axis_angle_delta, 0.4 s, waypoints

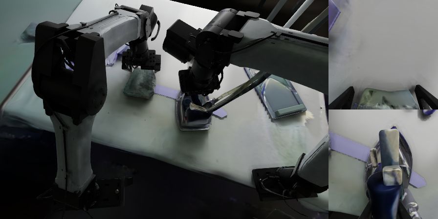R 277 -27 115, 11 -6 -99, 4 -100 6, 32. L 433 139 16, 8 -1 -100, -9 -100 0, 94. Camera 46 99 564, 36 -6 -93, -6 -100 4

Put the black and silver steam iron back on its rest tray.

right position: -1.3 -0.7 4.5; rotation: 0.35 -0.87 0.36 2.2; gripper: 0.0
left position: 0.0 0.0 0.0; rotation: 0.21 -0.61 -0.77 0.2; gripper: 9.5
